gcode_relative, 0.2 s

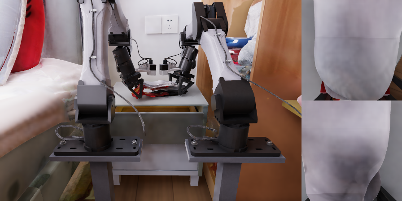R 444 -65 16, -18 36 -92, 92 40 -2, 77. L 369 102 27, 11 -31 -94, -92 -40 2, 55. Camera -416 13 285, 94 4 -35, 4 -100 -2

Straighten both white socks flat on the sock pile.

T1 G91 G1 X2.2 Y-2.7 Z-7.8 A-0.7 B0.1 C0.0 S78.4
T2 G91 G1 X0.0 Y0.0 Z0.0 A0.0 B0.0 C0.0 S13.9
